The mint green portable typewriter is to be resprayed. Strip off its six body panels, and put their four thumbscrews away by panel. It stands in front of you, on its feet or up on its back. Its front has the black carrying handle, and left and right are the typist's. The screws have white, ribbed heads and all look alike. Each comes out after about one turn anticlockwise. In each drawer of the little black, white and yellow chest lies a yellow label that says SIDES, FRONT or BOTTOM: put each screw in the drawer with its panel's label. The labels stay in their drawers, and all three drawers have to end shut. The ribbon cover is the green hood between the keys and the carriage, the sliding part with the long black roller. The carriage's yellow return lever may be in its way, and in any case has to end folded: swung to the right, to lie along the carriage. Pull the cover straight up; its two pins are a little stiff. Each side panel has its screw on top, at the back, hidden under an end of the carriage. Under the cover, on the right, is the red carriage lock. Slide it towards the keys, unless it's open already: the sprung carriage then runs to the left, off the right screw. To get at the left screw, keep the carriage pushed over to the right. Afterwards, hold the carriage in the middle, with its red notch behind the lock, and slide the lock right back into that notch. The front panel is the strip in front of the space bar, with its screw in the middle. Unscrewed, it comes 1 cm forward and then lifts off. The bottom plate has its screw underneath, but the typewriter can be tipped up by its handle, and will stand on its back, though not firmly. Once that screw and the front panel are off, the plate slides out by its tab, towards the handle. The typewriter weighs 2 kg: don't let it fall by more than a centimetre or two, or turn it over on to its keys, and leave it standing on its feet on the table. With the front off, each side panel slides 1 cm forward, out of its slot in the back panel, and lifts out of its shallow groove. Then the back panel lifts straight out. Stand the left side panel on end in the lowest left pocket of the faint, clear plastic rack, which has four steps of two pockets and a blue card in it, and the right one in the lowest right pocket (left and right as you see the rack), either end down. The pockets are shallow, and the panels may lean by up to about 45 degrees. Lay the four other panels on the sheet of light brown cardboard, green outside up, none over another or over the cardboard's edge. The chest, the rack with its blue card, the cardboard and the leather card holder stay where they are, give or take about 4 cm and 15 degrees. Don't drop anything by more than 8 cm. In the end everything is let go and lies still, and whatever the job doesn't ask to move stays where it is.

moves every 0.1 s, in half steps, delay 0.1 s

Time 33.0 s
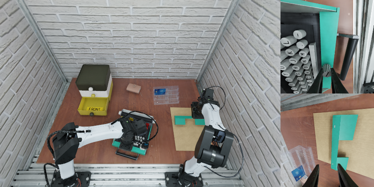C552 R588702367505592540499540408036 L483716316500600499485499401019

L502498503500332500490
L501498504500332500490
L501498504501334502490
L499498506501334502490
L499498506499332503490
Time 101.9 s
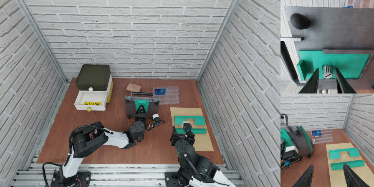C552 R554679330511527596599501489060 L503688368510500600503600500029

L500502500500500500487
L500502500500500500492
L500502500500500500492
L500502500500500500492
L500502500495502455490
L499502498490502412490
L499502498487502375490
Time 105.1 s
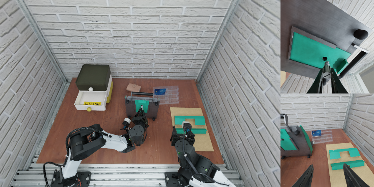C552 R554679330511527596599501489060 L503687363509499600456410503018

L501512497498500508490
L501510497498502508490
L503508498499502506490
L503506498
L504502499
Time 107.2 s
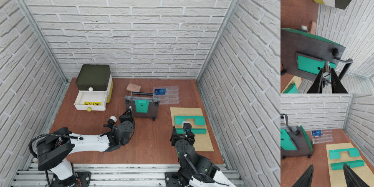C552 R554679330511527596599501489060 L484683359510516598478404518018

L458494524486500505490
L460498520485502506490
L460500520485502506490
L462502519485502506490
L460504520485500506490
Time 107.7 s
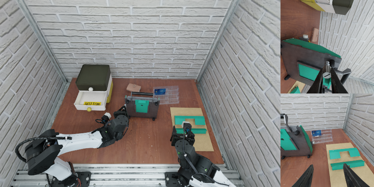C552 R554679330511527596599501489060 L476682363510524597483405525018

R457498522502494464500 L460502520483500504490
R416494544503488427500 L460498520483500504490
R381494563504484397500 L443494527478500503490
R376488571509486387500 L427490536473500504490
R382470572517486388464 L397490547462498502490
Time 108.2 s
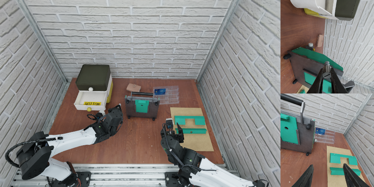C552 R541682336512527596593463498060 L467684366508536593490408537018

R379454571521484393464 L379494550453500499490
R375448569521480393481 L370502548447502500490
R371440570521480393500 L372512540441506502490
R366428571522478395500 L377518534437512504490
R364428570521478393500 L380526534435516508490
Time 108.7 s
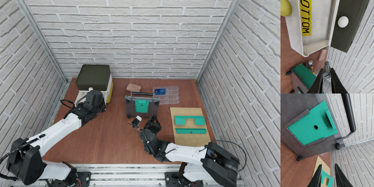C552 R516684351514513598538408507025 L439679379502559581485420558018

R407440545516484425500 L395538527438518509490
R449454521512488458500 L409546517442522511490
R482466503509492482500 L424548509448522509490
R488476501507494493500 L428546511452520509490
R490484500505496497500 L430552512457516508490
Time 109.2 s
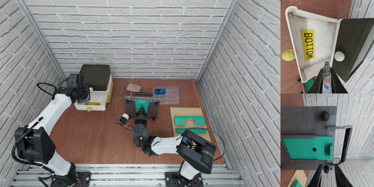C552 R503678358510502599500400502025 L417682387502581559493442581018

R490488500 L431558513461514507490
R491492501 L451560507469510504490
R491496501 L469554504478508503490
R493498500 L483548504487504502490
R494500499 L487542509493502500490
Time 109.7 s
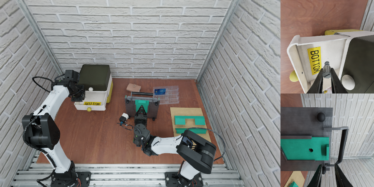C552 R503676358509500600498400500025 L407692389502591542501458591018

R497504499 L484556516
R497504499 L484574519
L486568515494496499490
L487548514
L487524514
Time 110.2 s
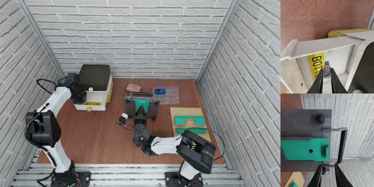C552 R502676358509500600499400500025 L407699390503592539503461592018

L486516512
L486516507
L488518504
L494516502
L498508501
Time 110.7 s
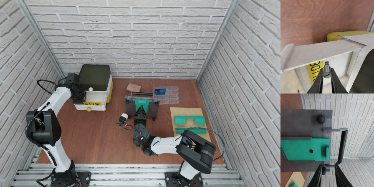C552 R502676358508500600498400500025 L406701392503592540502460592018

hold
hold
hold
hold
R503500525 L499500498500500500516
R504500548500498500500 L501500497500500500516
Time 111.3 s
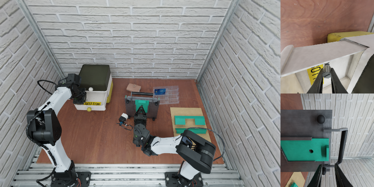C552 R502676358508500600499400500025 L406702392503592540501460592019

R503500554 L500450483503500501512
R505502550 L500398468
R499502534 L493392427524500500500
R495502528 L488390394550500499500
R499502523 L483426363565500499500
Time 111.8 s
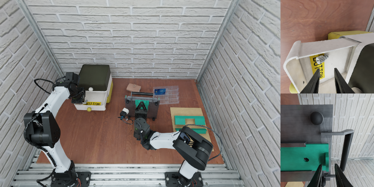C552 R503676367509500600500400500025 L405696386503591542501458591032

R500504522 L483448380576502501500
R503504515 L490492444561504504500
R502504510 L496520491547506504500
R503504508 L498534533532506504500
R503502505 L498546540524506503500
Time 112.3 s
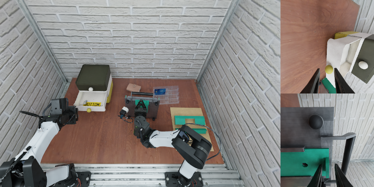C552 R502676369507500600500400500025 L403698362502576565498435576032

R503502505 L499520579522506504500
R503502505 L501496614521504505500
R502502503 L503472644521504505500
L501450660523504506500
L504440660525502505500
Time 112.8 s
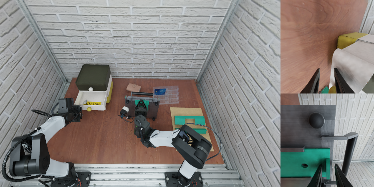C552 R503676370507500600499400500025 L402710375504577564498436577032

L503440656525500505500
L503442627525500505500
L505446601522500504500
L504450563519500504500
L504454544518500505500
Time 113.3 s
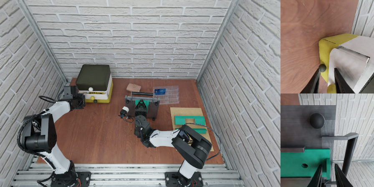C552 R503676370507500600499400500025 L402708396504574567499433574032

L504458531515500504500
L505460528515500504500
L505460528515500504500
L505462528515500504500
L505464525514500503500
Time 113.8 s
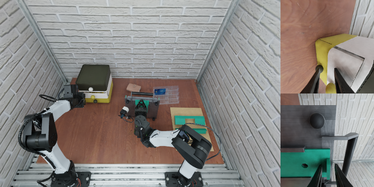C552 R503676370507500600499400500025 L402706398503573568499432573032

L504472519511500502500
L501482512508500502500
L501492504
L499494503
L499494503
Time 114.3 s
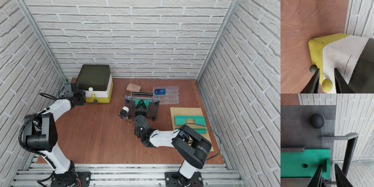C552 R503676370507500600499400500025 L403703401502570571500429570032

L499494503
L499494503
L501496502
L500496500
hold
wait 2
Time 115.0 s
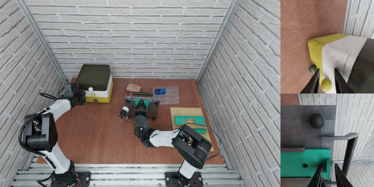C552 R503676370507500600499400500025 L402703401502569572500428569032

hold
R500500500501500502489 L502486467499504503500
R500500500501500502489 L502472436500504507500
R503484501501500502494 L512462429507520531520
R504468502 L519464436511532558520
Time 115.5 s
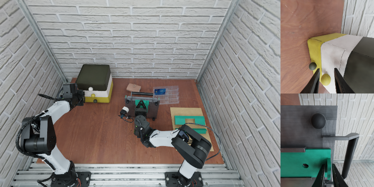C552 R502677370507500600499400500014 L403698398502566575503425566036

R506446501 L528476456515546585511
R504424499 L528490466515550602500
R503412498 L521490471519552611500
R503412498 L517478476522552616500
R503418498 L517468479526554618500
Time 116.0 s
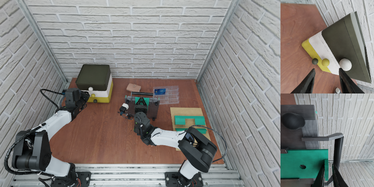C552 R502668370507500600500400500014 L410690391497551586556430544051

R505422497 L521460481530556620500
R505422497 L524462481530556620500
R507418495 L529464482530556620500
R507438495 L521478488518542590500
R508458494 L514494493508526558500
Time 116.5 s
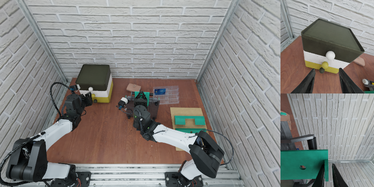C552 R502655371507500600499400500014 L415680388499529596598480507051

R508476494500500500486 L508510494500514532500
R507482495500500500486 L505522494494508516500
R507478495502500503495 L506530491490506510500
R508478494502500503495 L506532491489506505500
R507478495502500503495 L504532492488504504500
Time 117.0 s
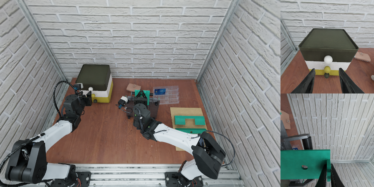C552 R502653371507501600498400501006 L416677388502523597600497499051

R505480497 L503526493490502502500
R502486499 L501520494493502500500
L501514497
L501508497
hold
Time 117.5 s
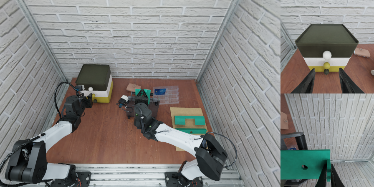C552 R503651370507500600499400500006 L417680387503528596600499497051

hold
L497498502
L497498502
L497498502
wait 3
R502506460499502503495 L499506527497498499500
R505510419498502504495 L500514553496500501500
R548536408485516517495 L502520577494500502500
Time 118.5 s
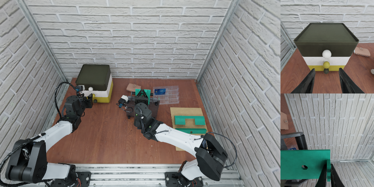C552 R503651368507500600500400500006 L417682388504529596600499496051

R594562418473530528495 L502514587496500501500
R637592442463546538495 L497502573
R654622449454554539495 L494496562501498502500
R658638451449554538495 L495492538
R663636448448554541495 L494490523
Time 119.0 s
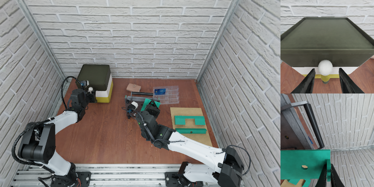C552 R519659355520519596526404513006 L418687401504534594600499496051

R666628441449554545495 L495492513
R660622436451552549495 L494492512
R650626432449548550495 L494492512
R643634433445544548495 L494492512
R634632434444540549495 L494494509
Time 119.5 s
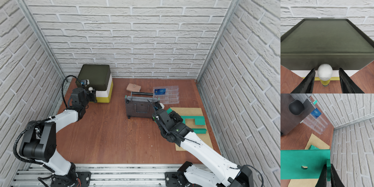C552 R552677348540552575562424520006 L418686402504533594600499496051

R622630437446536552495 L495498506
R610628438445532555495 L497502502
R601626442447524556495
R594624447448520558495
R591622452452516560495
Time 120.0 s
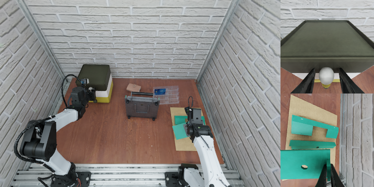C552 R585696336541582541589454504006 L417686403504533594600500496051

R579618460454512561495
R573600472464512557495
R541588489470502548495
R514592495469496543495
R487580495472490537495
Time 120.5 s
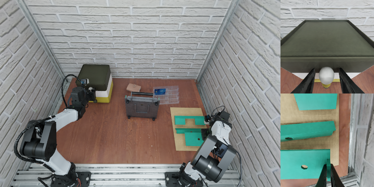C552 R606718329515599508599486492006 L417686403504533594600500496051

R478564489476490529495
R479532488486490519495
R479518488490492514495
R479516483491494511495
R479516483491494511495
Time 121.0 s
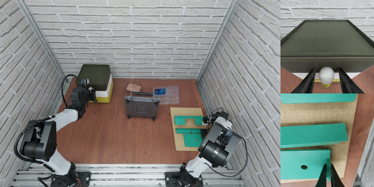C552 R606726330505600501600495495006 L417686403504533594600500496051

R480516482491494511495
R480516482491494511495
R481514484491494511495
R484512484491496508495
R486510483492498506495
R491504484492498503495
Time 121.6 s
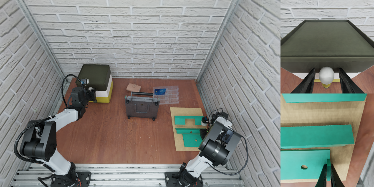C552 R605727330501600501600499497006 L417686403504533594600500496051

R491504484492498503495
R491504484492498503495
R491504484492500503495
R491504484492500503495
R491504484492500503495
R493504486494500502495
R491504484494500502495
R493504486494500502495
R493504486494500502495
R493504486494500502495
R493504486494500502495
R493504486494500502519 L500500500499500498465
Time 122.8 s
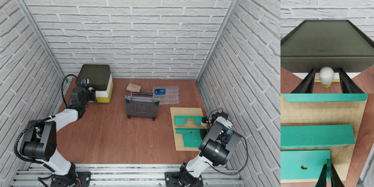C552 R605727330501600501600499498006 L417686403504533594600500496051

R493504486494500502519 L500500500499500498465
R494502492497502502515 L500500500500500500481
R499502506 L500500500500500500489
R500502510506502501500 L500500500500500500489
R501502512506502501500 L500500500500500500489
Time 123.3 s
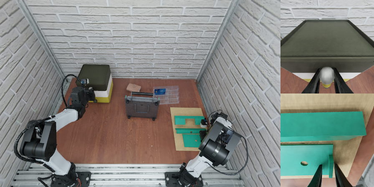C552 R603728327501600495600499498024 L417686403503533594600500497029

R501480516515500494500 L500500461
R503458515523500487500 L498502423
R503436518530498480500 L497502387
R508414533538496474500 L498504370
R482394566547480470522 L499504372
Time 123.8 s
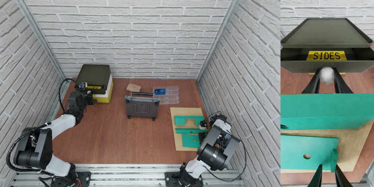C552 R600725323502600496600498498024 L417686393504533594600500496029

R445386582549462473522 L498504375
R410386591547448477512 L500504412
R397386591547446480500 L501504453
R390388591545446484500 L501502484
R390380593547448484500 L503502491
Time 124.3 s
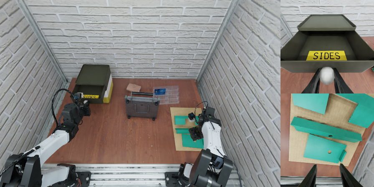C552 R582709331510598516595486528046 L416686376504534594600500496029

R390370601550450485500 L503502491
R388366605554450487500 L503502491
R384364602554450490500 L502502492
R380364600553452492500 L500502493
R375362601553450495500 L499502496
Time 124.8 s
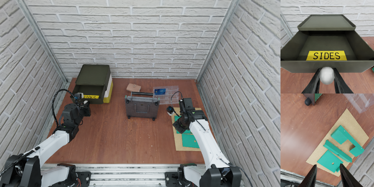C552 R557693342506594533573473563046 L416686375503534594600500497029

R371364602552450498500
R367362599552446498500
R363358597553444500500
R357354596553442500500
R355352593553440502500
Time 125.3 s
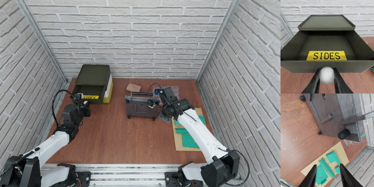C552 R532678354496588546542459581046 L416686375503533594600500497029

R351350591551438504500
R352350585549438505500
R393376564542456508500
R436404542535474512500
R471426525527488515500
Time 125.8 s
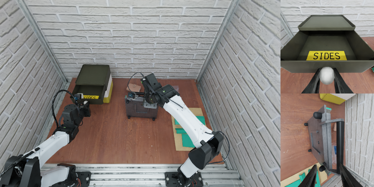C552 R509663366483582555509446583046 L416686375503533594600500497029

R477428523527494518500
R475426524525496519500
R475426524526496521500
R475428524525498522500
R478442520521498520500
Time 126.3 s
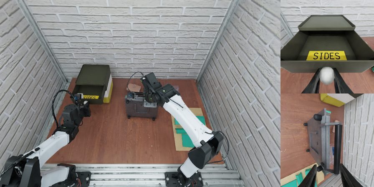C552 R508661366482580557506443582046 L416686375503533594600500497029

R484452516517500515500
R489466512512500511500
R491480508509500506500
R496494505
hold
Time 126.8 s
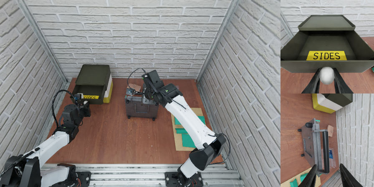C552 R506654369476573563510437577046 L416686375503533594600500497029

R500504500
R501506497
R501506497
R501506497
R503506498
R503506498
R503506498
R503506498
R496530515492502496500 L500502500499500498525
R490556531487502492500 L500502500499500498525
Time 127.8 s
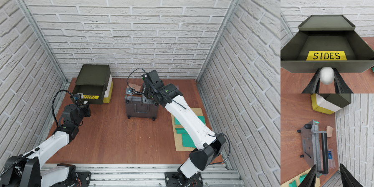C552 R505654369475573564510436576046 L416686375503533594600500497032

R490556534487500492500 L502502499497502499517
R491556536487500492500 L501488477504502499500
R492536527491500494500 L502478460510502500500
R496518522 L501474456512502499500
R495512521 L504460471510502500500
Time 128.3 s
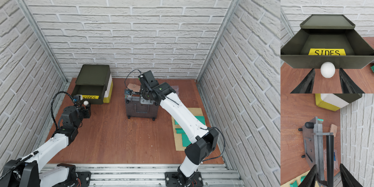C552 R504662372479578559507441580046 L415685371503532595600499498052

R495512518 L505460487
R495512518 L505466494
R495512518496500498500 L505458497
R495512518 L506450498
R497512517 L506450498507502500500
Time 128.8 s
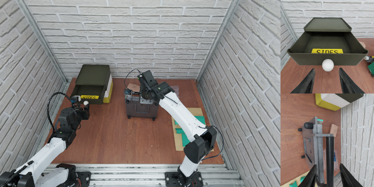C552 R503663373479578559507441581046 L415682368503531595600499498052

R499514513 L506454498506502501500
R499512513 L504458499
R499516516 L506462501506502501500
R498520518493500497500 L506464501507502500500
R497518517 L506468501507504500500
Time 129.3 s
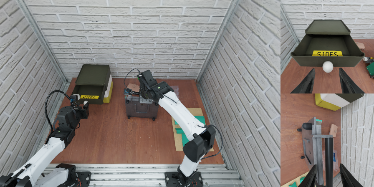C552 R503664374480579558507442581046 L415679368502531595600499498052

R495510511 L506468501507504500500
R498506504 L506466501507504500500
R499504503 L506466501507504500500
R499504503 L507468503507504500500
R499504503 L506480501
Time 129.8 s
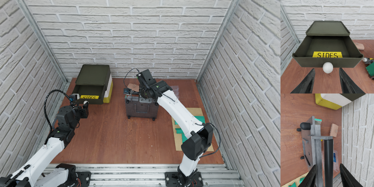C552 R503665376480580557507443582046 L415676368502530595600499498052

R499506503 L504494499
R501508502 L503502501
R500506500
hold
hold
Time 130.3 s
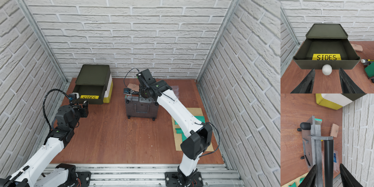C552 R503666376480580556506444583046 L416675368503529596600498497052

hold
hold
R500498500503500501460
R500498500501500502460
R500500500501500502475
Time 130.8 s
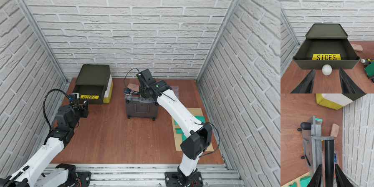C552 R503666376480580556506444583021 L416675368504529596600499496052

R500500500500500500484
R500500500500500500484
R500500500500498500484
R499500471496500501490
R499500442491500501490
R498504413486500500490
R499508389481500501490
R497510383477502502490
